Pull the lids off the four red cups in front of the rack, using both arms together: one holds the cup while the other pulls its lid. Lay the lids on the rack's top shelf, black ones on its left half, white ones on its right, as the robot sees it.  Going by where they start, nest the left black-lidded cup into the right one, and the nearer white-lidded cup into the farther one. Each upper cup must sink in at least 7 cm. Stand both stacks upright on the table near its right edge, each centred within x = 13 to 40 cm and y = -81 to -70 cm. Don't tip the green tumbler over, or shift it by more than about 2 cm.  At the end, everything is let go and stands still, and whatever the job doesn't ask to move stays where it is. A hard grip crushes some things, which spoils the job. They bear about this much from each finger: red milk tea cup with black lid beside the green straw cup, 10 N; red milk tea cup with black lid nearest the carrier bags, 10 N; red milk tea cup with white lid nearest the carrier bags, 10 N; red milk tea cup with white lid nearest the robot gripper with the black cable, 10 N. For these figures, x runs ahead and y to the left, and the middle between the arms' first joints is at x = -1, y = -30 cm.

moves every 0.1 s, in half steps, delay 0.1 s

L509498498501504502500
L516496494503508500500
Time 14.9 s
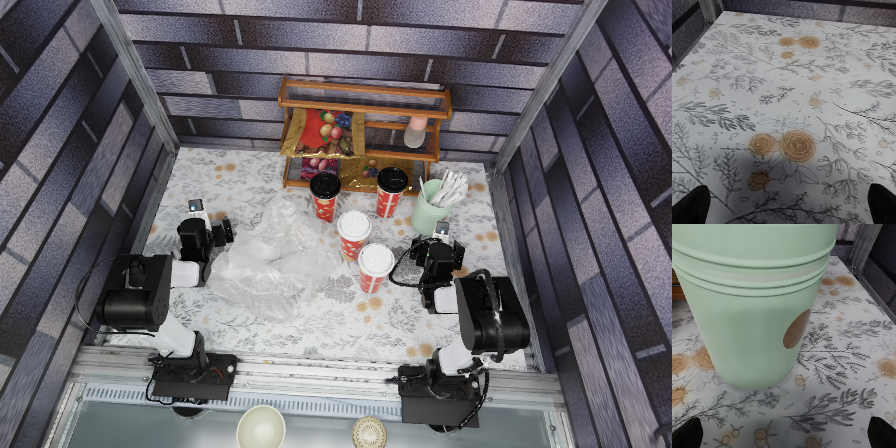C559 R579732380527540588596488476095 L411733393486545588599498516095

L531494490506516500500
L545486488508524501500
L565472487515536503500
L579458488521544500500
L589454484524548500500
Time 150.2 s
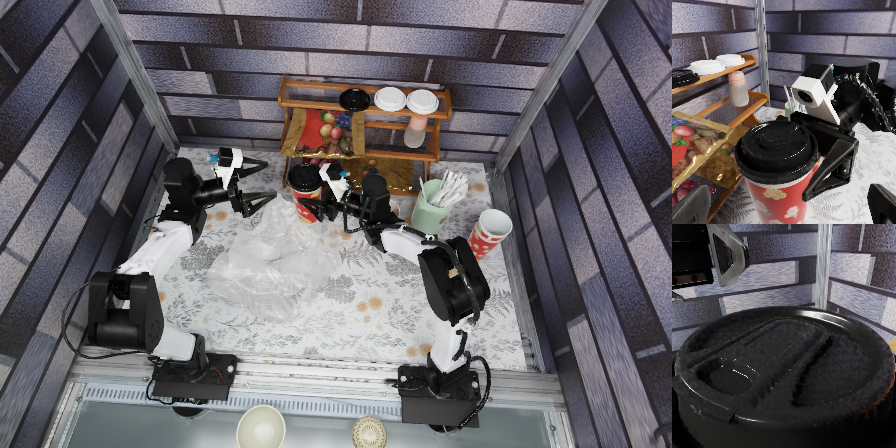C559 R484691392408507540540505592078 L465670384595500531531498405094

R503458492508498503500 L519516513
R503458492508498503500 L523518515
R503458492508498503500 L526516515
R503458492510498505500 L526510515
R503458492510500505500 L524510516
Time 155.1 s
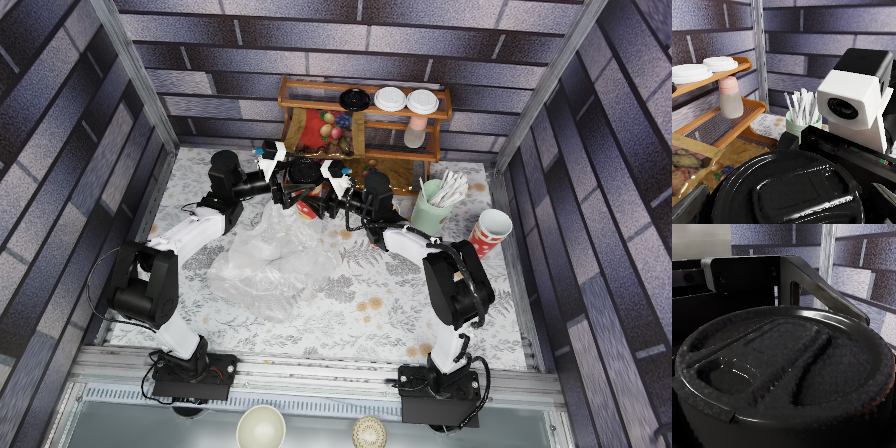C559 R484685391408504539539502592078 L487673392595500530530498405094

L501504502
L501504502
L501504502
L500504500
L500504500
L500504500
L500504500
L500504500
L500504500
hold
L500504500
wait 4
L500500500500500500493
L500500500500500500493
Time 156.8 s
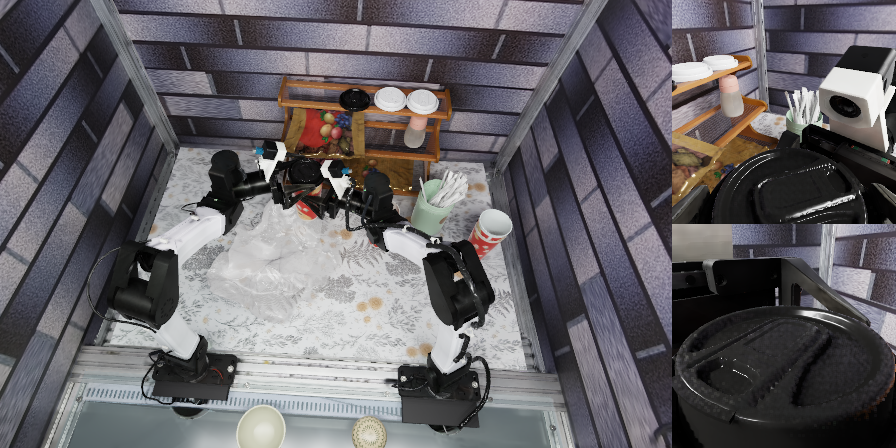C559 R484685391408504539539502592078 L487673392595501531531498405093

L500500500500500500495
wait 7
R502510499497500500500 L499494498504500499500
R502518499495500497500 L497486500506500498500
R503534497489500493500 L496470498512500495500
R506552498484500493500 L492456497519500494500
R507568496478500490500 L490442495525500492500
R510582494473500487500 L488428492531500490500
R512600492467500483500 L487412490535500489500
R514616488462500480500 L484400487541500486500
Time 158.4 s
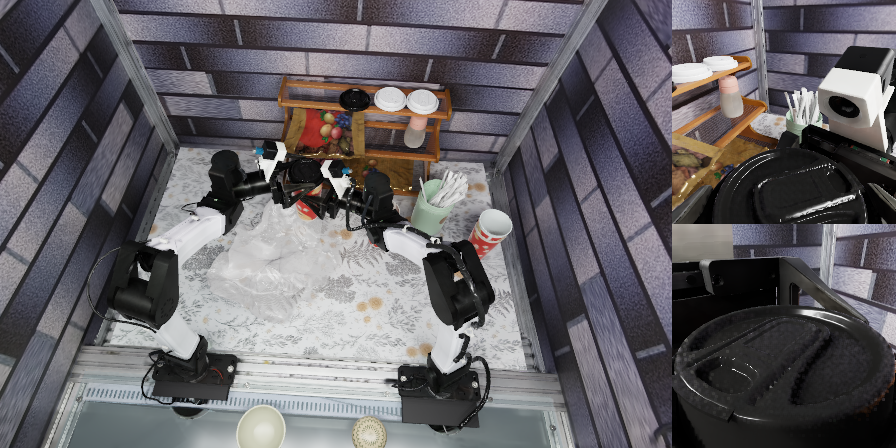C559 R484685390408504538539502592078 L487673392595500530530498405089

R514614488463500482500 L483392486544500486500
R513612491463502482500 L480386486545500485500
R513612491463502482500 L479378484549500484500
R513614491463502482500 L477372483551498483500
R513616491462502480500 L476368484554498483500
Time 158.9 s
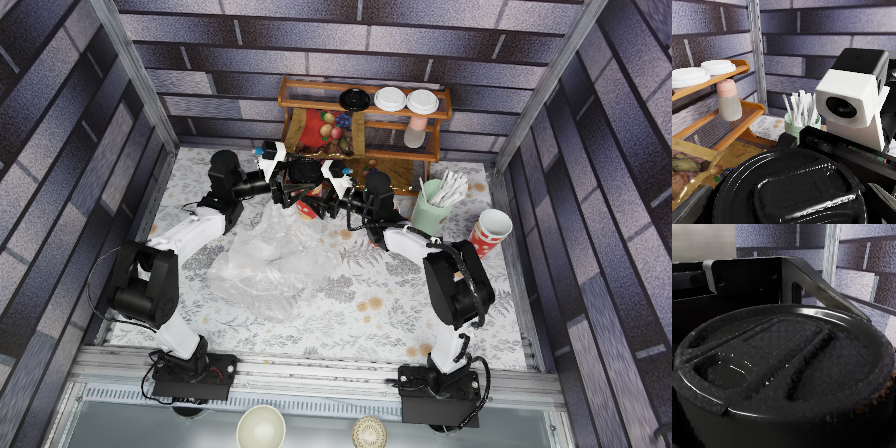C559 R484684390407503537537501593078 L487672391596499529529500404089

R513618491460504481500 L474366482554498483500
R513620491459504480500 L474364482554498483500
R512612492463504482500 L475374480549498484500
R509564495480502488500 L479418476531498490500
R506536495489502493500 L482448482519500492500
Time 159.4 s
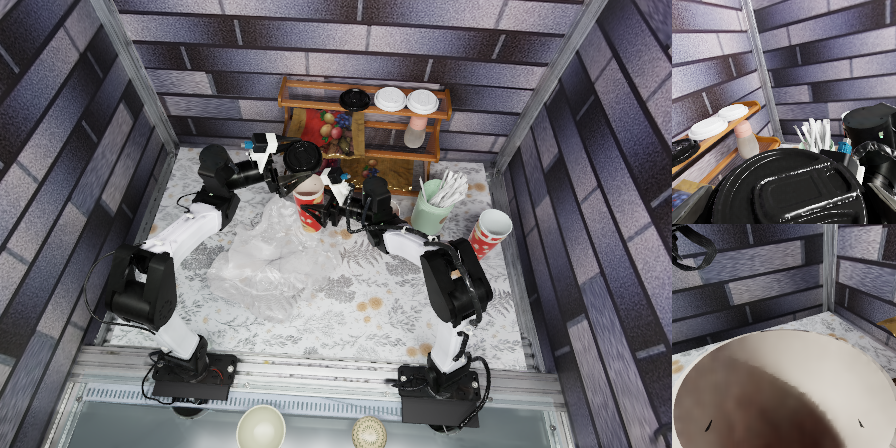C559 R485696389408514536538511592078 L485658391595487528530518406089

R506530495490502495500 L483462486512500495500
R506528495492502494500 L484466487509500495500
R506528495492502494500 L484470487507500496500
R505528496492502494500 L487470488507500496500
R505526496493502495500 L487472488507500496500
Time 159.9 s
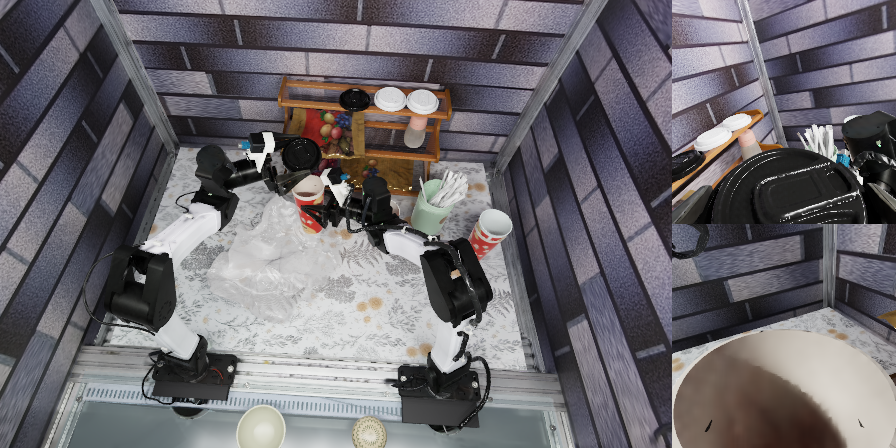C559 R485697389408515536538512592078 L485656390595485527530521407089

R505524496493502495500 L487472488507500496500
R505524496493502495500 L487472488506500498500
R505524496493502495500 L487472488506500498500
R505524496493502495500 L487474488506500498500
R506524498495502497500 L487474488506500498500
R506524498495502497500 L487474488506500498500
R505522496495502497500 L487474488506500498500
R505522496495502497500 L487474488506500498500
R505522496495502497500 L488476489
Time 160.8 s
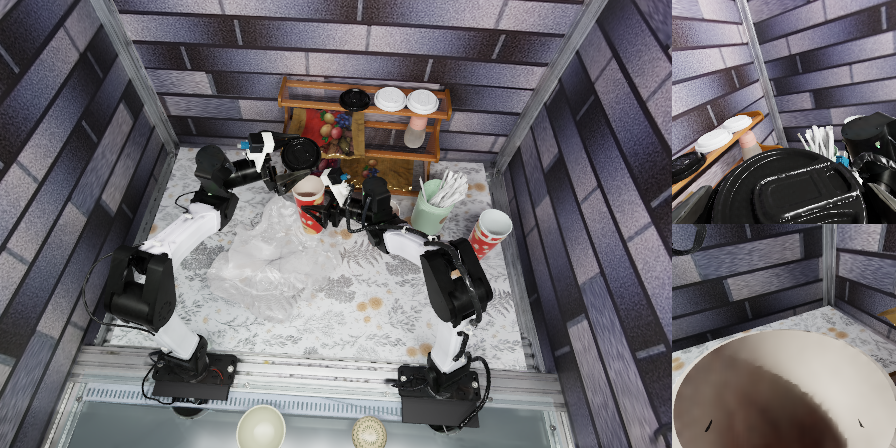C559 R486697389408515536538513591078 L485655390595484527530522407089

R505522496495502497500 L492482491
R503522495495502497500 L496490495
R503518497
R502510499
R502506499
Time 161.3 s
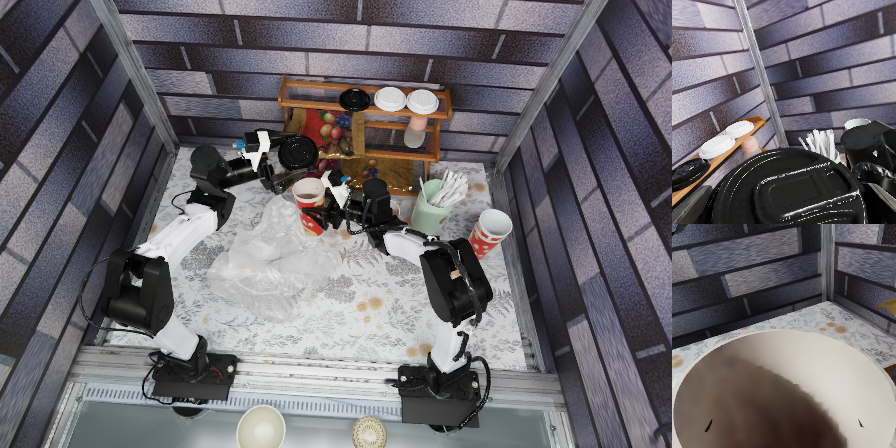C559 R486699389409517537539514591078 L483652389595483527530524408089

R500506497
R500506497
R500506497
R500506497
R500506497
R500506497
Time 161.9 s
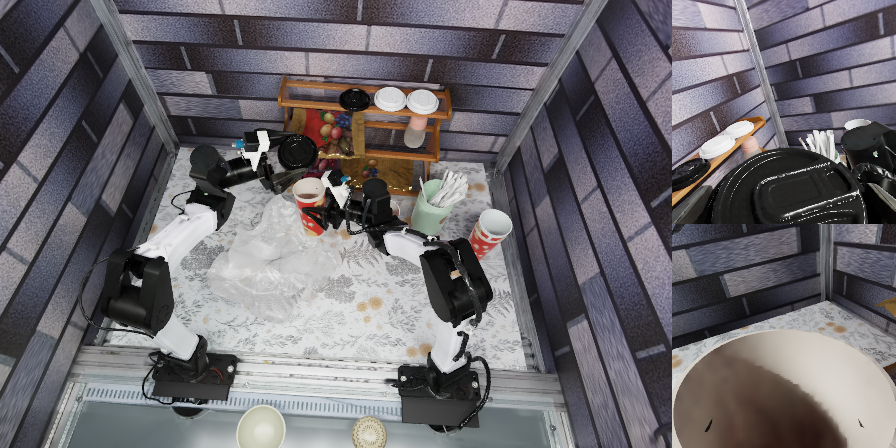C559 R486699389409517537540514591078 L483652389595483527530524408089

R499504498
hold
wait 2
R510488499502502499500 L502502511499494498500
R523474499503506500500 L501502523497490500500
R541450499506512500500 L502504546494482500500
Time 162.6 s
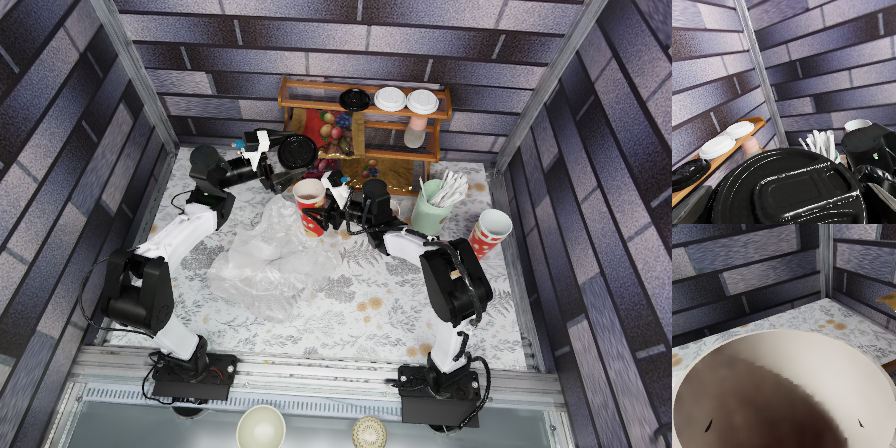C559 R487700389409518537540515590078 L483652389595482527531524408089

R557424499510518502500 L504508563493474501500
R548418498514516504500 L505520561490476501500
R550414497514516504500 L507538573484472503500
R551424495511516504500 L508548583481470503500
R561426495510520502500 L511546590481466503500
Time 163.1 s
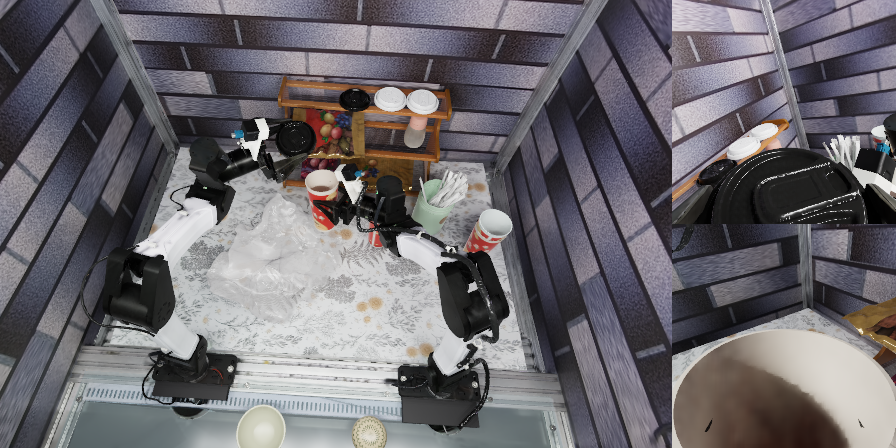C559 R495690389413516546548512587078 L482648396590481538542524413089

R547438497508516501500 L513542571485474505500
R550438497510516502500 L511542572485472505500
R556440497508518501500 L510540576487470503500
R570434498508520501500 L512540587486466502500
R557440496510516499500 L511544572486472502500
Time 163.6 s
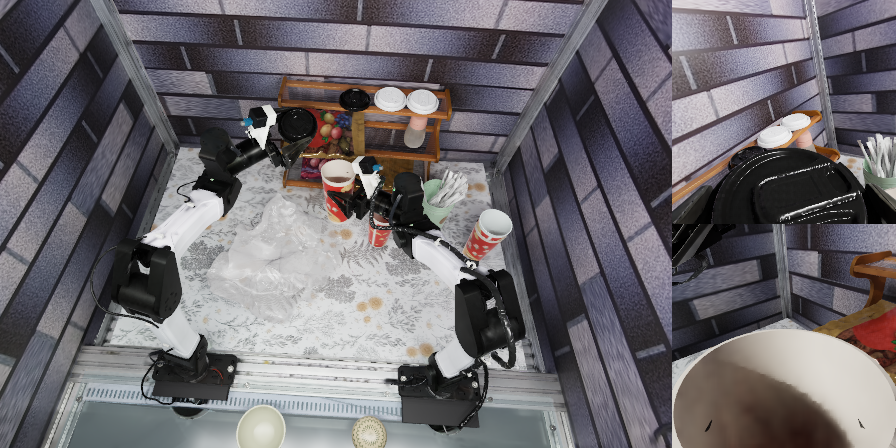C559 R506680390419513556558509581078 L482648408583482553556520420089

R560444493511518501500 L511548577484468503500
R566452494511518501500 L510546586484464503500
R570456496510520499500 L512542587484466503500
R580458498513520500500 L510550594483462502500
R581464496514520498500 L508554598481460503500
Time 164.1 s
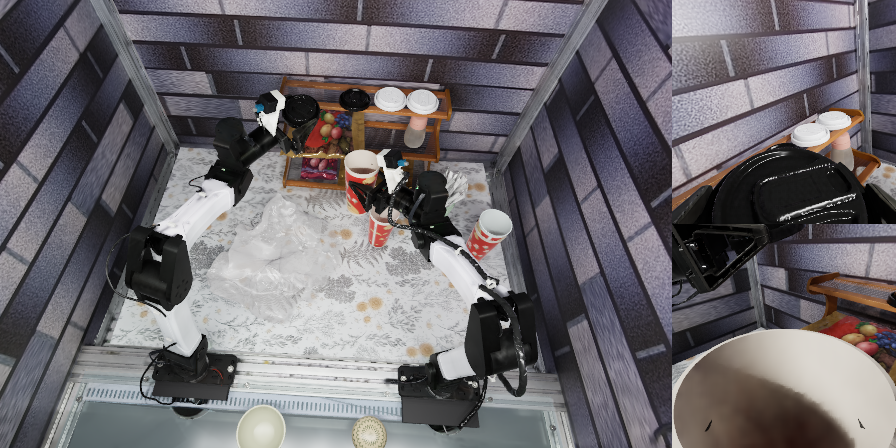C559 R519672390426510567568506573078 L483649421571483568570515430089

R574474494513518497500 L510554592483462502500
R569476494513516497500 L510556594483460502500
R562474492516514497500 L508558598482458500500
R550476491514512498500 L507556589483462502500
R540474492514508498500 L506560590482460500500
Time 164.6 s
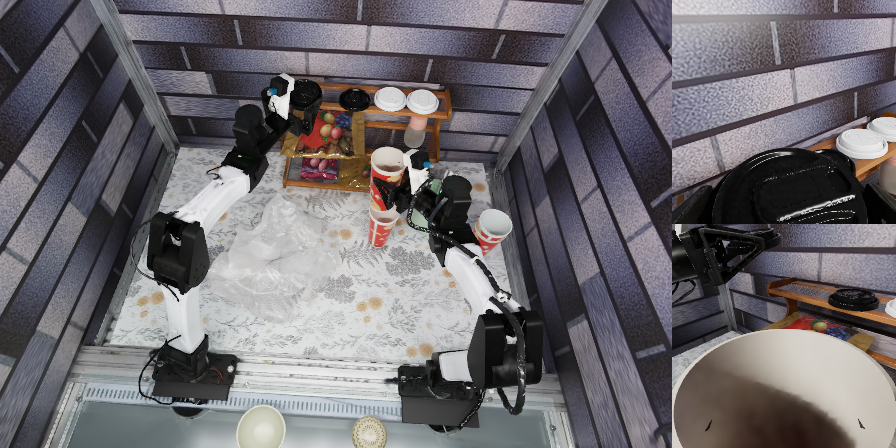C559 R534671391436509577577504563078 L484650437553484583585509447089

R528472492516506497500 L507564594479458500500
R521470490516504497500 L508562583482464500500
R509470489514502498500 L508572583480464498500
R504468489514500498500 L508578583477464498500
R502468490514498498500 L509572566480472498500
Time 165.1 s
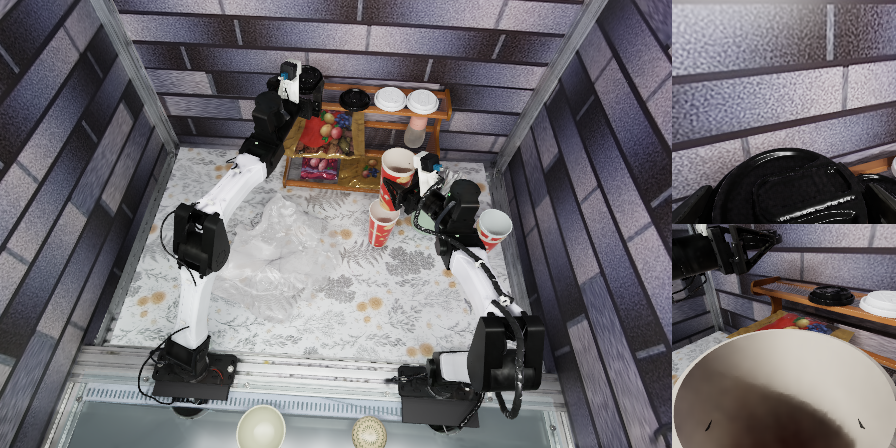C559 R540672392440508580580503560078 L483650452533485593594504467089

R502470490513498497500 L511580556479476500500
R502470490511498498500 L512584551477478501500
R499472490511498498500 L514572541483484502500
R499472490511498498500 L517588535483488504500
R499472490511498498500 L520600533480490507500
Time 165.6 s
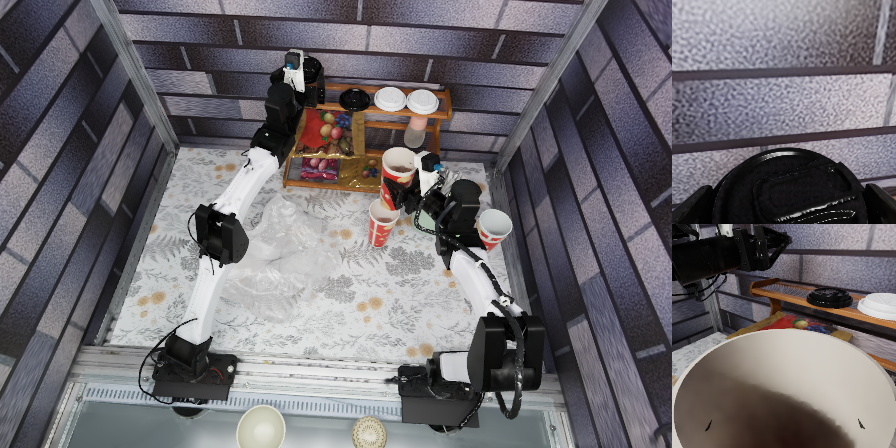C559 R540672392440508580580502560078 L482651461519485597598499480089

R499472490511498498500 L522590529484494506500
R499472490511498498500 L524588525484496506500
R499472490511498498500 L524588519484498506500
R498474491511498498500 L523580517488500505500
R499480493507498499500 L524580516488500505500
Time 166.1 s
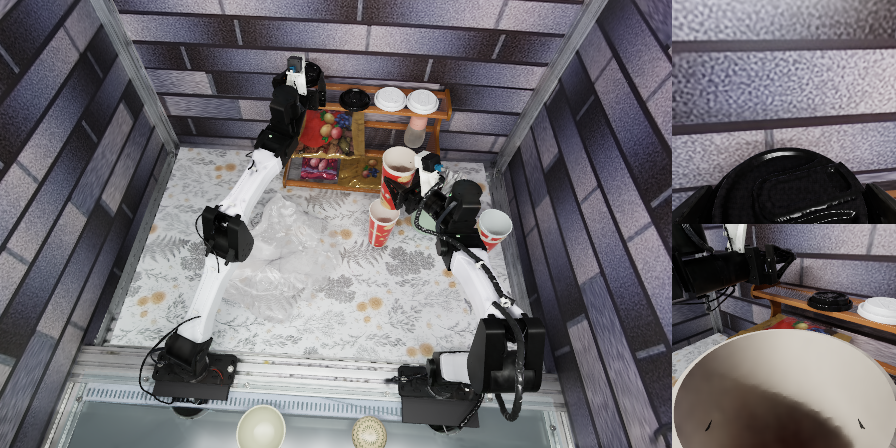C559 R540670391440506580580500560078 L482656464516488598599499484089

R500490497 L524582516488500505500
R500496500 L523574515491500505500
L522568513493500504500
L522564513493500504500
L520556512493500504500
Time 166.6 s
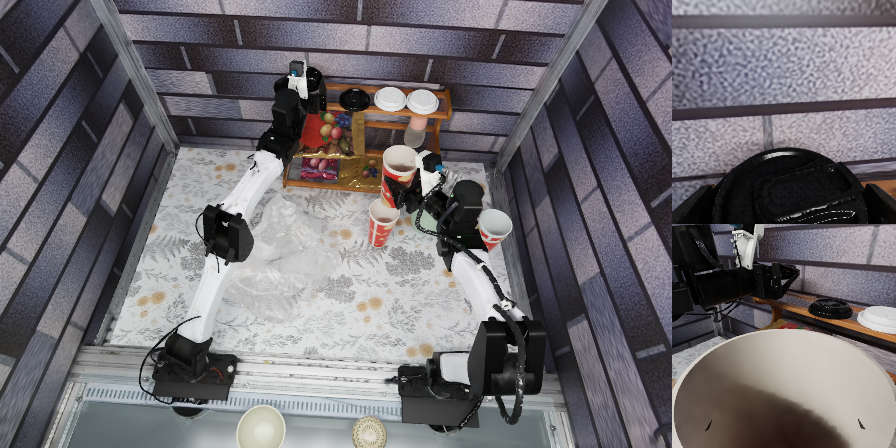C559 R540668390440505580580499560078 L483661465516491598599499484089

L521552509494500502500
L521552509494500502500
R500496500 L521554509494500502500
L522556510493500504500
L521556509491500505500
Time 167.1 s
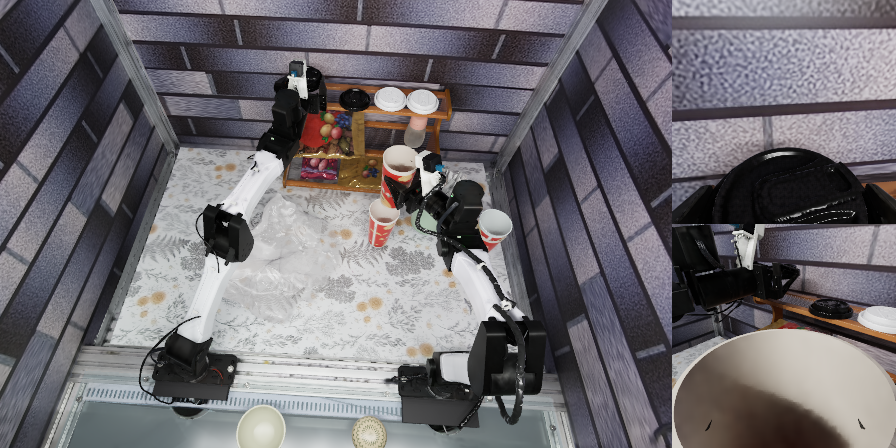C559 R540668390440505580580499561078 L482661465516490598599499484089

R500496500 L521554509493500504500
L521554509493500504500
L521556509493500504500
L521556509493500504500
L521556509491500505500
L521554509491500505500
L521552509493500504500
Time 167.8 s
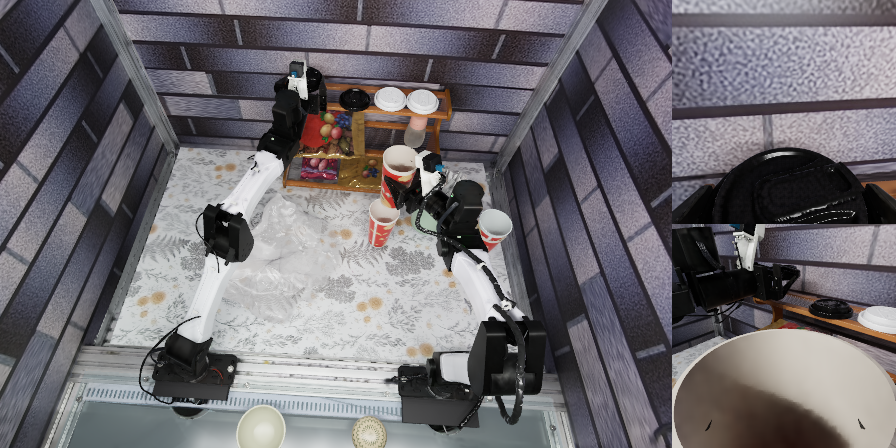C559 R540668390440505580580499561078 L482661465516490598599499484089

L521552509493500504500
L521552509493500504500
L521552509493500504500
L521552509493500504500
L519550507493502504500
L515540505493502504500
L507524505
L503512503
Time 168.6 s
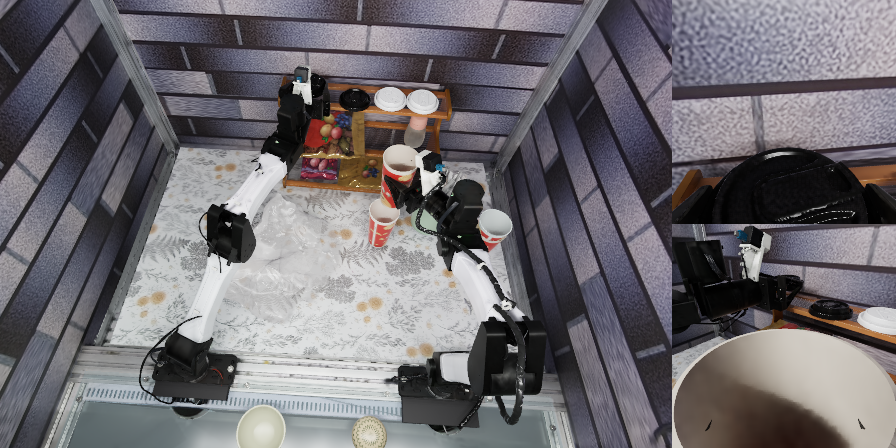C559 R540668390440505580580499561078 L485666466516493598599500484089

L500510503
L500506503
L500504500
L500504500
L500506500
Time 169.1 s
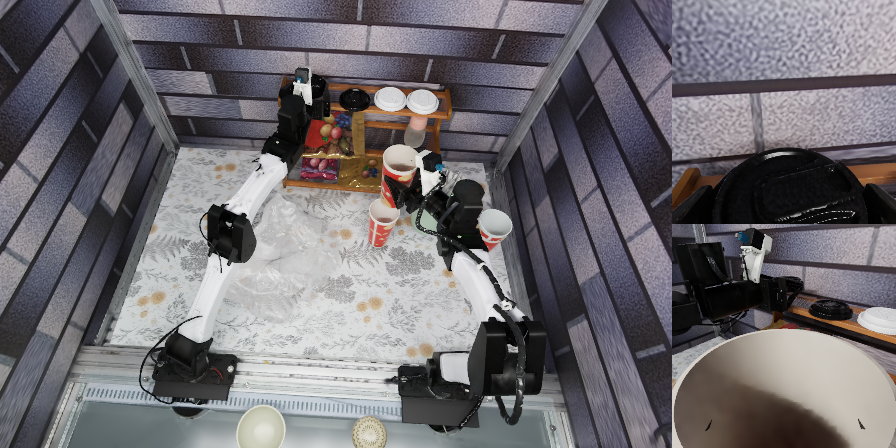C559 R540668390440505580580499561078 L485667466516493598599500484089

L500506500
L500506500498500501506
L498506501498500501506
L500506500
L500506500
L500506500
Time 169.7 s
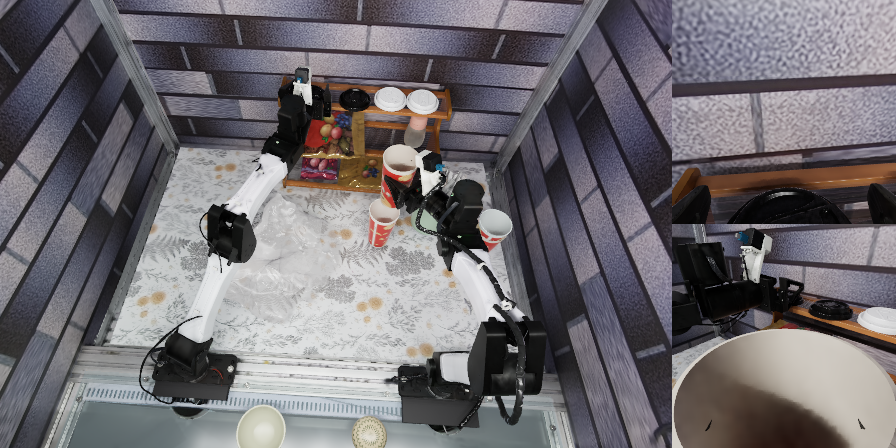C559 R540668390440505580580499561078 L485667466516493598599500484094

L498506501
L500506500
L500506500
R492510499503500503500 L497492487
R483518499504500507500 L495480473
R483536499502500506500 L489458447
R486560499 L483422422
R491556502 L484412432509500495500
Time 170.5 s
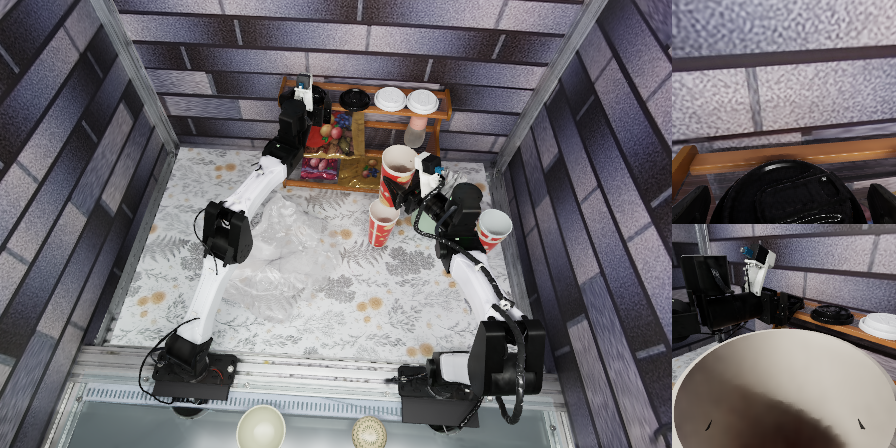C559 R539669390439501579579498561078 L485672463516500599599502484094

R494558505 L483394425516500491500
R494560505 L481400416516500491500
R495560504 L478424419510498494500
R495568504 L481422422512498495500
R494572502 L480424425513498494500
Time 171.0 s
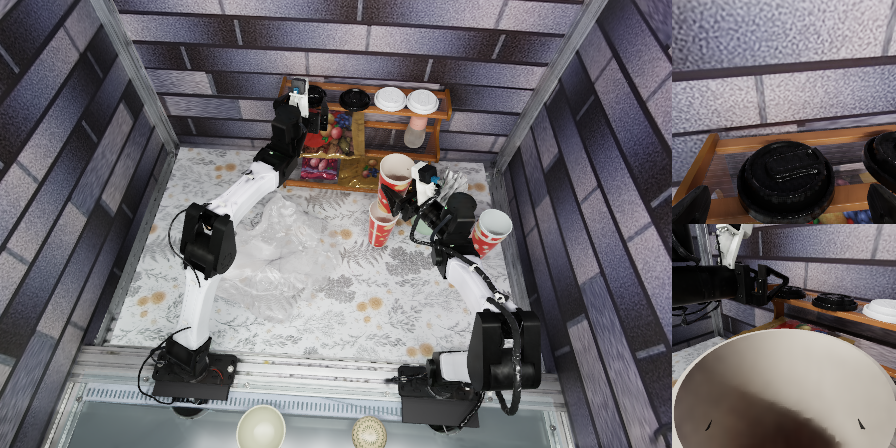C559 R539676390439501579579498561078 L483665450517499599599502483094

R494578502 L482440442510498494500
R494582502 L485446461509498495500
R494576500 L488452476509500495500
R494572500 L487462482507500496500
R495572497 L490464482506500498500
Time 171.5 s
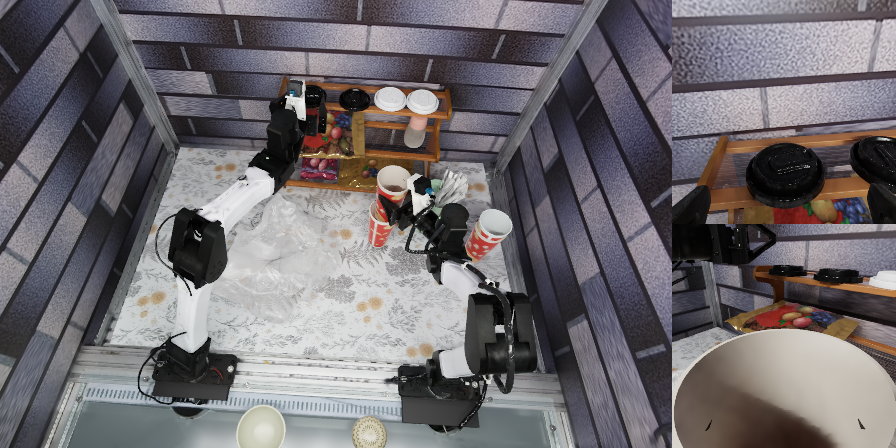C559 R539688390439502579579499561078 L482661444516497599599501484094

R495570497 L490462482507500496500
R495554497 L490460482507500496500
R495546497 L490460482507500496500
R495540494 L490462482506500498500
R495548494 L490462482506500498500
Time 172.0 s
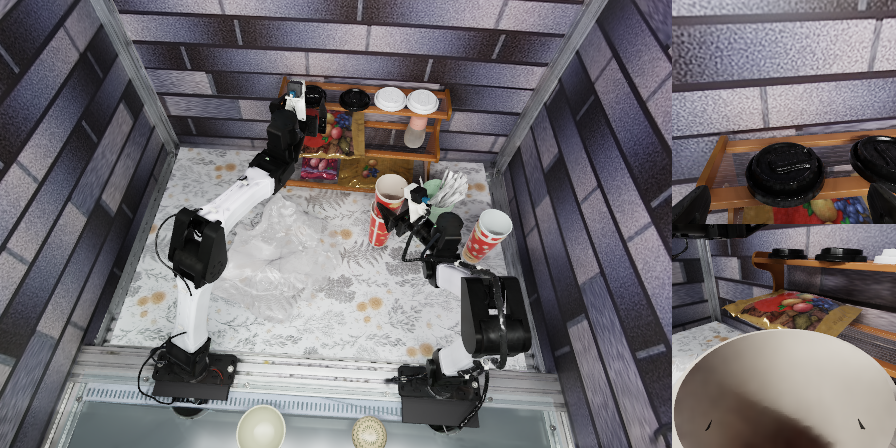C559 R539696391439501579579498561078 L482661444516497599599501484094

R495550494 L490462482506500498500
R495542494 L490462482506500498500
R495538491 L490462482506500498500
R495540491 L490464485506500498500
R495548491494502502500 L492474488
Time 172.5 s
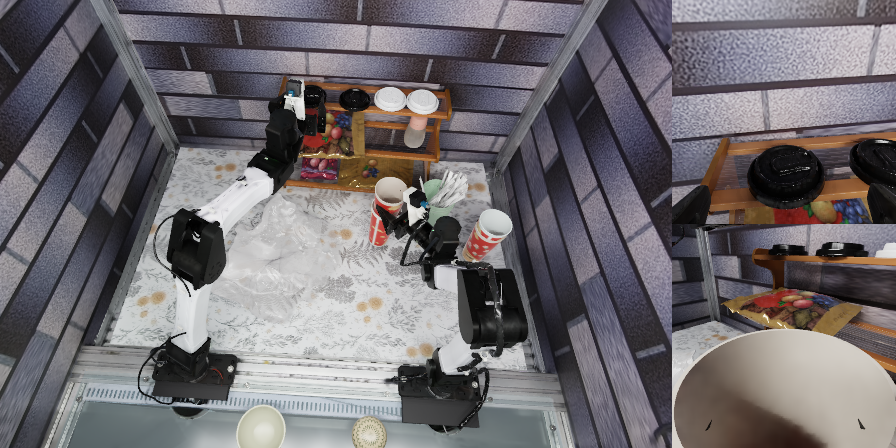C559 R539699391439500579579497561078 L482658442516495599599501484094

R495552494491502502500 L496490495
R496546493491502502500 L498504501
R495534491494500502500 L500510503
R495528491494500502500 L500510503
R495532491491500502500 L500510503
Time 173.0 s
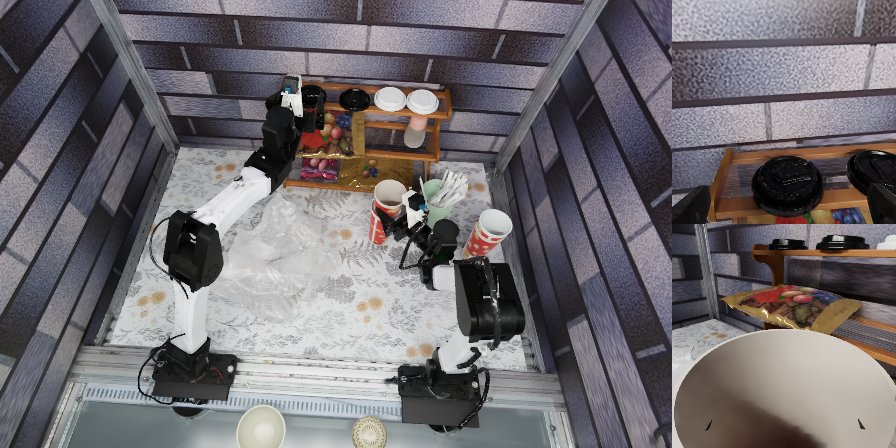C559 R539701391439499580580497561078 L481655441516493598599500484094

R495534491491500502500 L500508503
R495534491491500502500 L500508503
R495534491491500502500 L500508503
R495534491490500503500 L500508503
R495534491490500503500 L500508503
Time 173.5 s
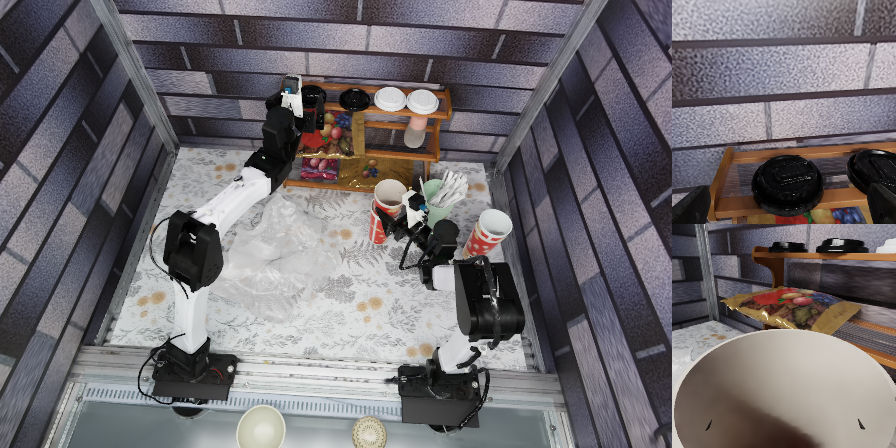C559 R539701391439499580580496560078 L481655441516493598599500484094

R495530494491500502500 L500506503
R495520494493500501500 L500506503
R495520494493500501500 L500506503
R495520494493502501500 L500506503
R495520494493500501500 L500506503
R496520495493500501500 L500506503
R498520494493500501500 L500506503
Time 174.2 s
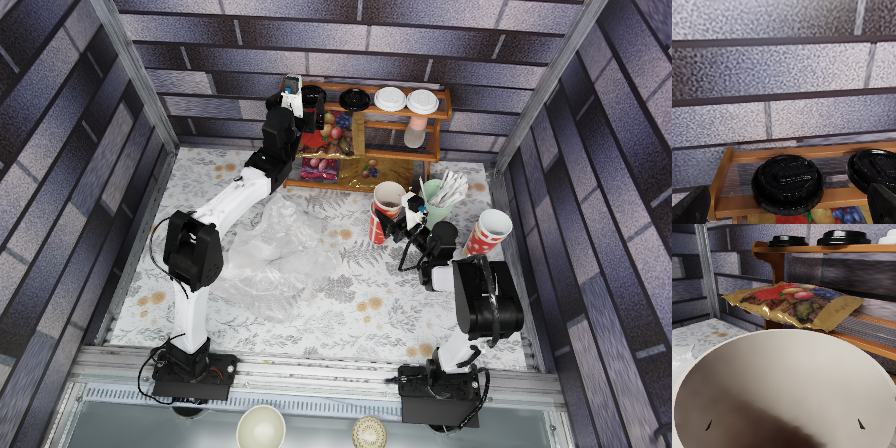C559 R538703391439500580580498561078 L481655441516493598599500484094

R498520494493500501500 L500506503
R498520494493500501500 L501506502
R498520494493500501500 L501504502
R498520494493500501500 L501504502
R498518494
R497514497 L500504500
R497510500
R498508501
R497508500
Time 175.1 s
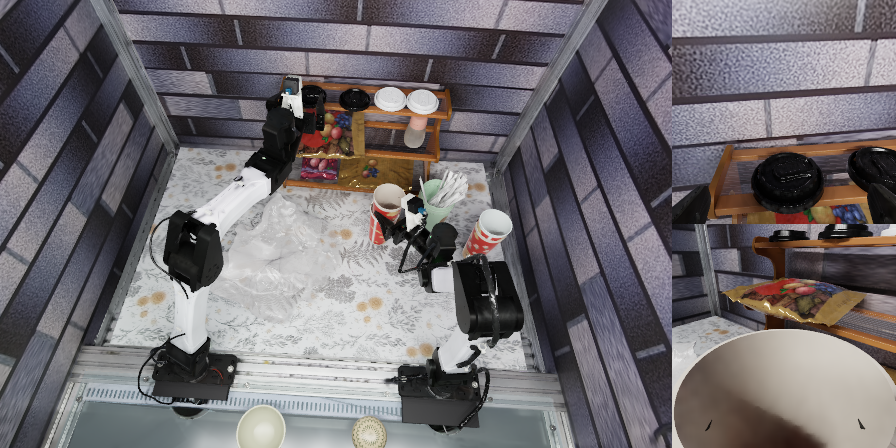C559 R538704390439501580580499561078 L481656441516494598599500484094

R497508500
R498508501
R500508500
R500508500
R500508500498502501517
R498508501498500501517
R500508500498500501510
R497506500
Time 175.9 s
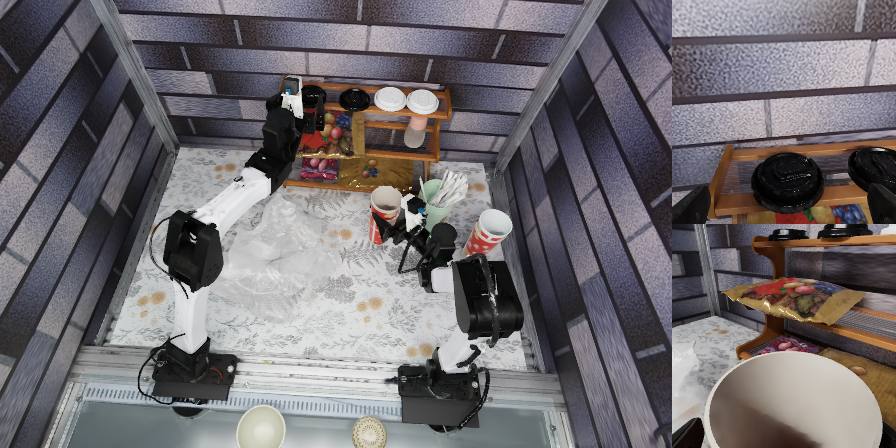C559 R538705390440501580580499560093 L481656441516494598599500484094

hold
hold
hold
hold
R511506485
R524510469
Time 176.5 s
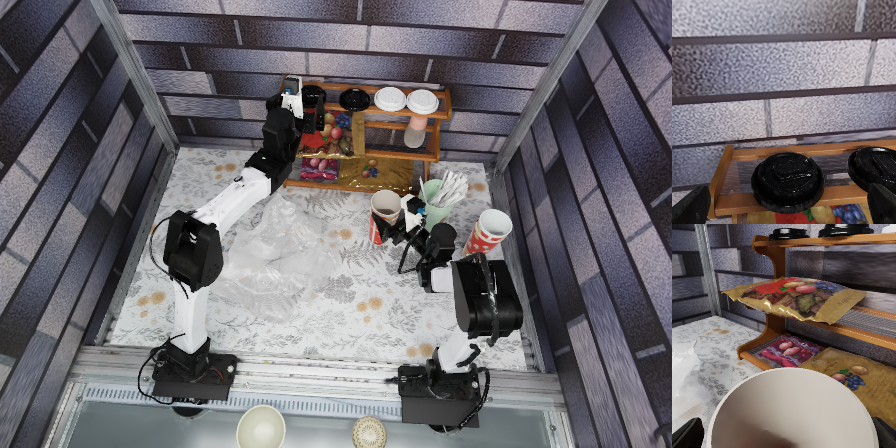C559 R538705390439501579579499561093 L481656441516494598599500484094

R531522463497500500500
R534520463
R521524479
R509534489506498500500
R503528500
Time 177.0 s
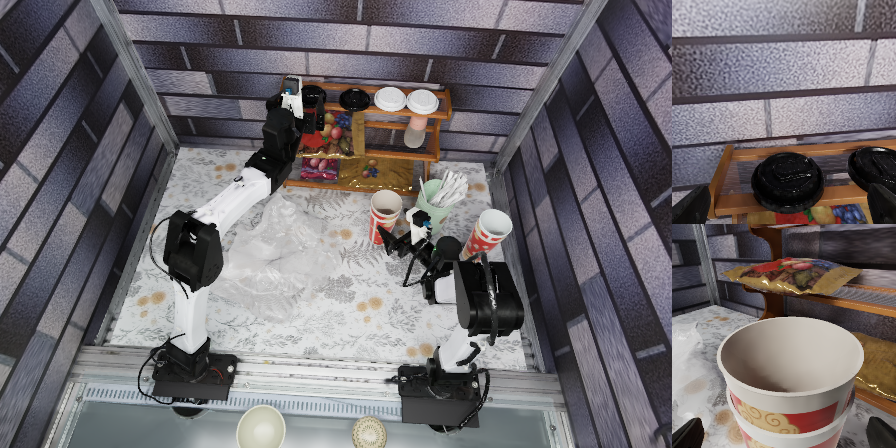C559 R542713384440505580580502560093 L481656441516494598599500484094

R495518510
R490502519510498499500
R487506525507498499500
R487500525507500499500
R488490523508500501500
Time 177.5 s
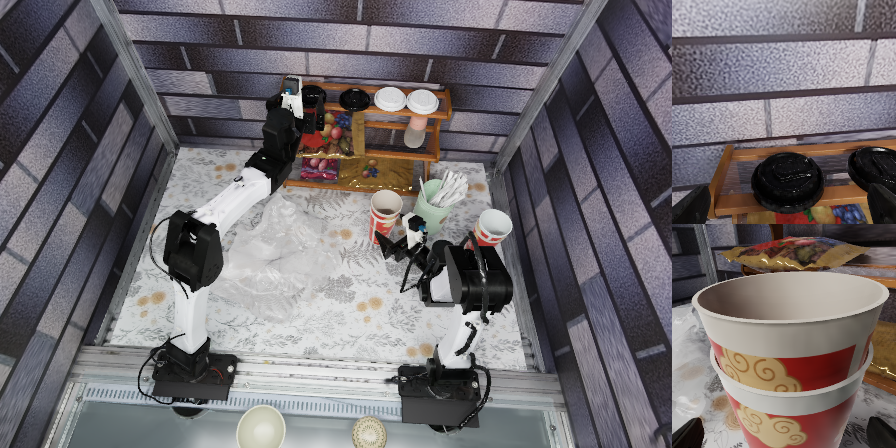C559 R541721385439506579580503560093 L481656441516494598599500484094

R491488523508502501500
R494490526506502500500
R492492525
R492492525
R493498522
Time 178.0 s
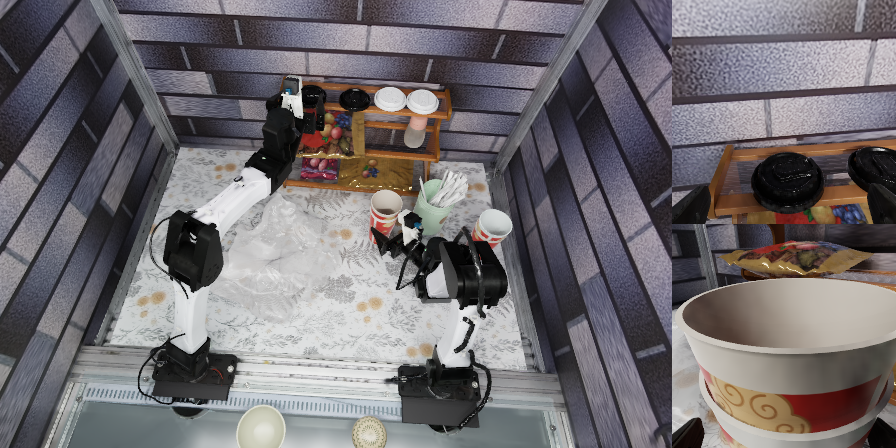C559 R539721388439504579580502561093 L481656441516494598599500484094

R494498518
R499498514
R501498510
R501498510
R501498510
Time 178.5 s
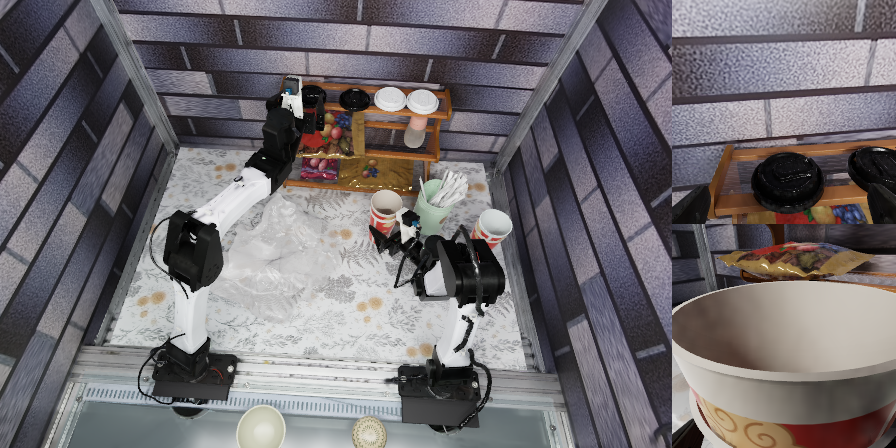C559 R538721390440504580580502560093 L481656441516494598599500484094

R501498510
R501498510
R501498510
R501500507
R501502504
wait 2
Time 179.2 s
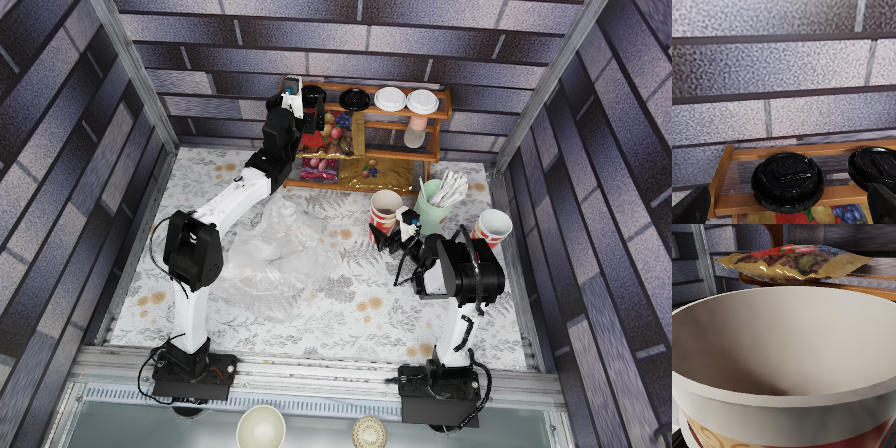C559 R538720391440503580580501560093 L481656441516494598599500484094

hold
hold
R500500500500500500482
R500502500500500500482
R500500500500500500491
hold
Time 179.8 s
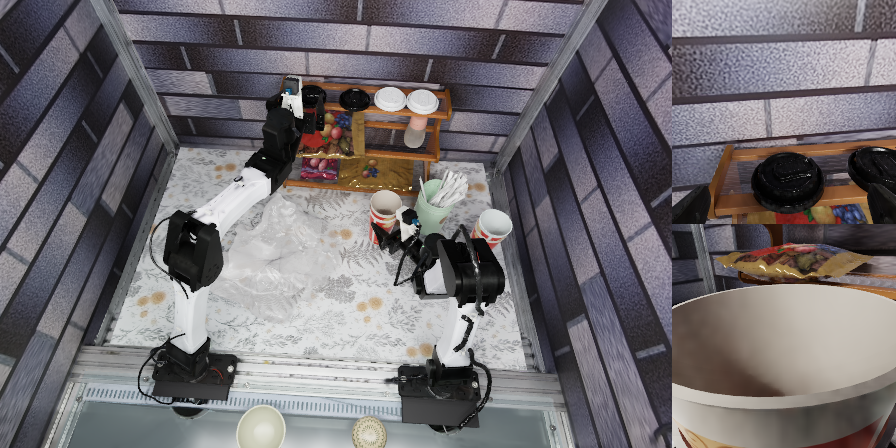C559 R538720391440504580580502560078 L481656441516494598599500484094

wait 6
R500480500
R500460500
R500438500
R500416500
R509420492504502499500
R515436484502504499500
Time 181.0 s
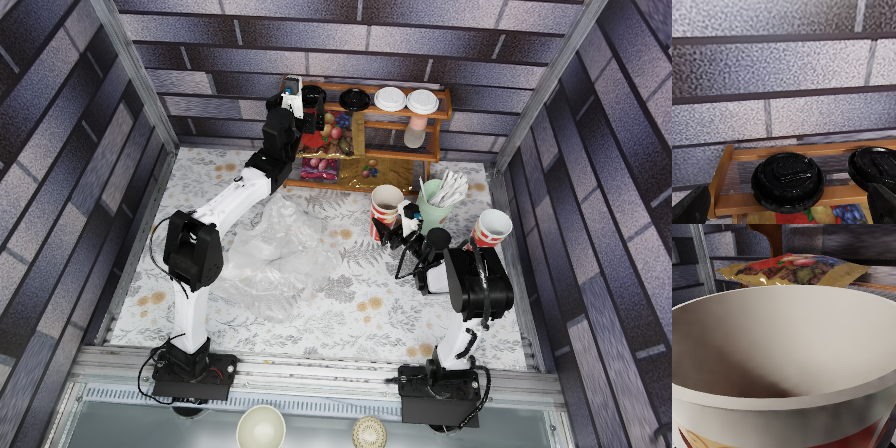C559 R538712391440504580580502560078 L481656441516494598599500484094

R535460464499512498500
R552476447499516498500
R549490456499516498500
R554488456500518497500
R559486455502518499500
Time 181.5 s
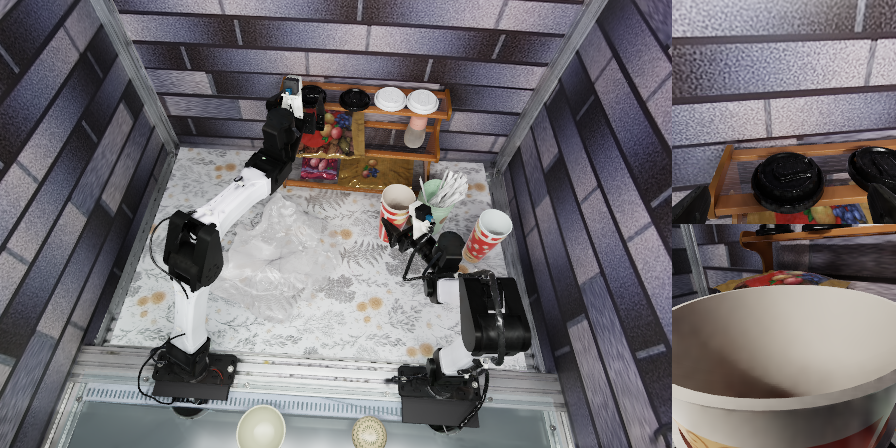C559 R544705384445504583584502555078 L481656441516494598599500484094

R562486450502518499500
R568484450503520497500
R566490448502518499500
R558496453500516497500
R558498453500516497500
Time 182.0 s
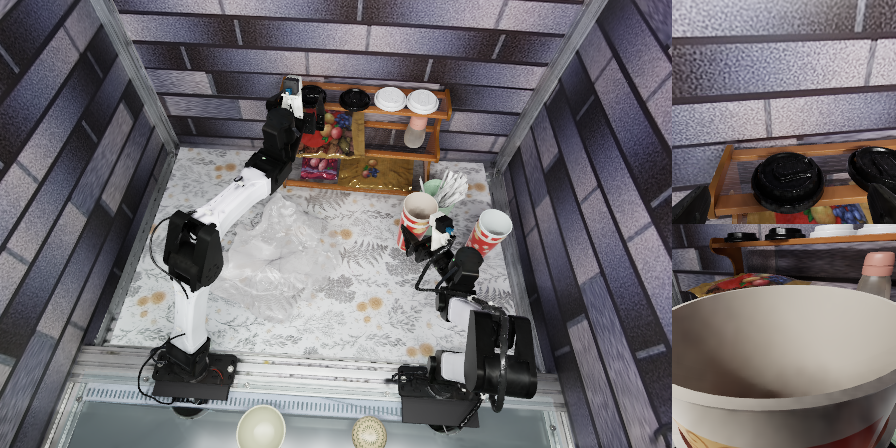C559 R557702376458504591591502542078 L481656441516494598599500484094

R559498452499514498500
R559500455499514498500
R562500455499514498500
R560504454497512497500
R568508450497514497500
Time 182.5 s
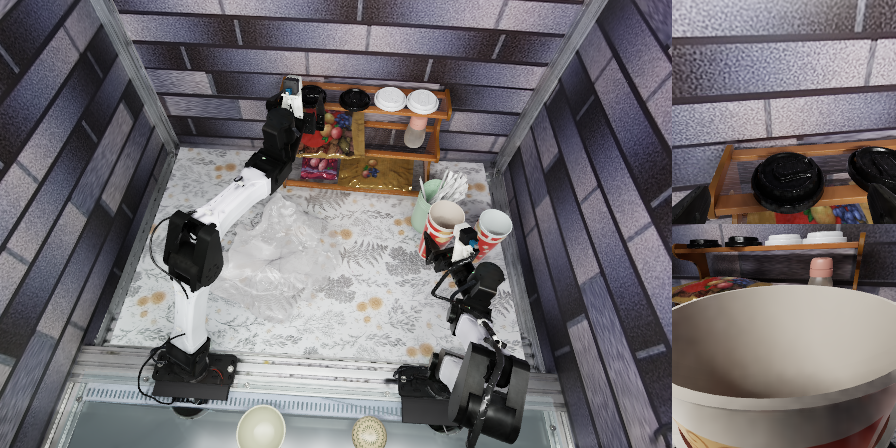C559 R572700368472504596596502528078 L481656441516494598599500484094

R541506462497506497500
R538508465497504497500
R544508462497506497500
R563504457499512498500
R540502466500506497500
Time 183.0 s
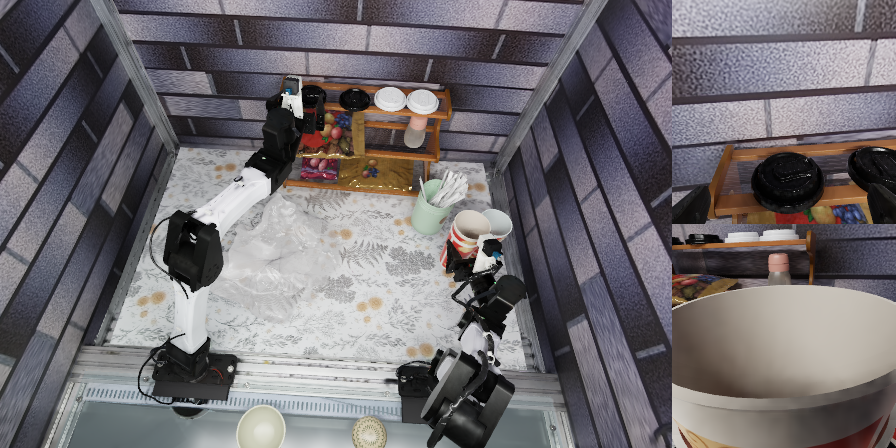C559 R586701361485506599599503515078 L481656441516494598599500484094

R535502467500504497500
R544502465502506496500
R553500463502510496500
R558502463500510494500
R557498465502508493500
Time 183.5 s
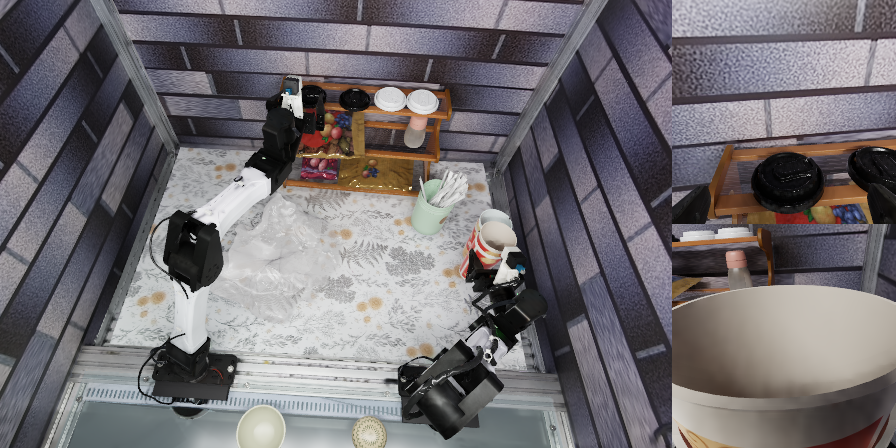C559 R599703355496507600600505503078 L481656441516494598599500484094

R549494471503506492500
R543492476505506488500
R538494480505504485500
R531508484507502484500
R518520490507500484500
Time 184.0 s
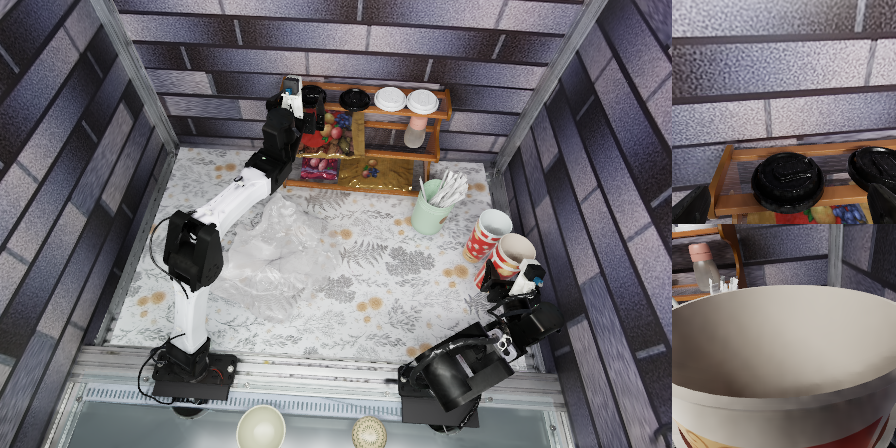C559 R611707349506510599599509494078 L481656441516494598599500484094

R502526496507496484500
R492524494507496484500
R492516494507496481500
R493506495507496481500
R493496495507496481500
